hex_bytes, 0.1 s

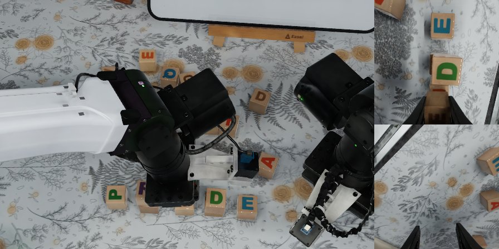R 197 638 246, 1 100 0, -76 0 65, 48. L -13 666 264, 21 98 -1, -4 0 -100, 30. Camera 724, -1 87 49, 100 2 0

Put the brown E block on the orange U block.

8008008008008008007E57FC8027FD800800800CFE
